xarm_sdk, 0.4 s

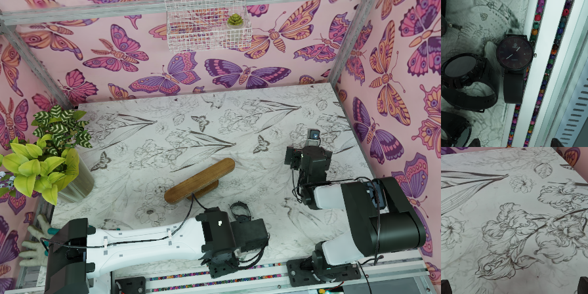R 367 -341 87, 86 -29 -42, -29 -95 6, 92. L 44 -15 120, 1 0 -100, -99 -17 -1, 48. Camera -87 -17 865, 54 -4 -84, -10 -99 -2
right.set_servo_cartesian([366.9, -341.2, 86.6, 171.2, -65.0, -8.9])
right.set_gripper_position(850)
left.set_servo_cartesian([43.8, -14.8, 119.9, -179.7, -0.3, -80.4])
left.set_gripper_position(443)

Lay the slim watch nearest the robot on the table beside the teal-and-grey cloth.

left.set_servo_cartesian([45.3, -11.7, 72.9, -179.8, -0.1, -81.8])
left.set_gripper_position(438)
